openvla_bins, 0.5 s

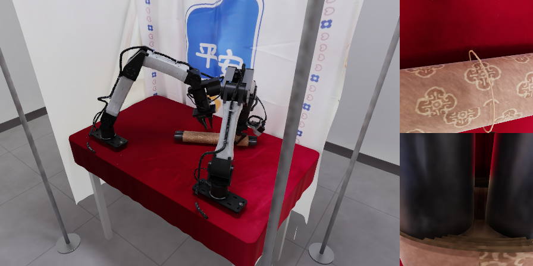R 164 20 1378, -19 84 51, -10 50 -86, 94. L 41 -31 1361, 26 83 49, 96 -18 -21, 21. Camera 788, 0 -84 -54

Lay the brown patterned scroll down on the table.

132 84 101 132 129 127 254 96 73 96 129 119 143 59
